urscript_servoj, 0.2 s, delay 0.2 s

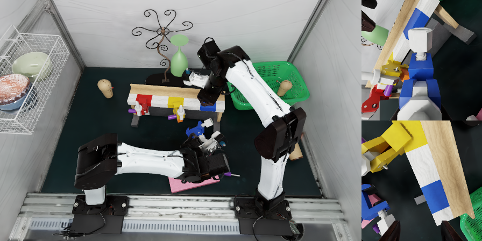R joints 31 112 119 -82 -1 -33, 355 -90 235, 21 15 -97, 89 -44 12, 51. L joints -80 106 72 -34 -63 -8, 219 -47 159, 90 -1 -43, -37 -54 -76, 32. Camera -153 -1 861, 54 1 -84, 2 -100 0
servoj([0.5342, 1.9517, 2.0772, -1.4350, -0.0245, -0.5845]) # right
rq_move(115) # right
servoj([-1.3954, 1.8517, 1.2578, -0.5857, -1.0967, -0.1353]) # left
rq_move(167) # left

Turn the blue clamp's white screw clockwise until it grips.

servoj([0.4659, 1.9229, 2.0774, -1.3363, -0.0050, -1.0295]) # right
rq_move(119) # right
servoj([-1.3106, 1.9486, 1.3185, -0.2127, -1.0815, -0.6092]) # left
rq_move(255) # left
